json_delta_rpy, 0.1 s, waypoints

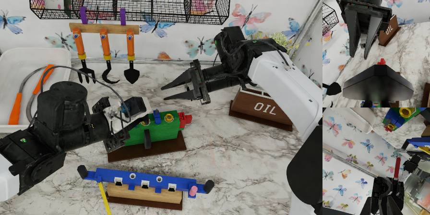R 372 -58 256, -12 94 -32, -81 -28 -52, 23. L 308 9 245, 51 -78 -37, -84 -36 -41, 12. Camera 1 -4 698, 59 -7 -80, -3 -100 6

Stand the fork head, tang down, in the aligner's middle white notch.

{"right": {"position": {"x": 4.7, "y": -31.7, "z": -17.5}, "rotation": {"roll": -9.0, "pitch": -4.2, "yaw": 1.1}, "grip": 0.26}, "left": {"position": {"x": -11.1, "y": 7.4, "z": -6.2}, "rotation": {"roll": -5.4, "pitch": 3.7, "yaw": 14.2}, "grip": 0.00}}
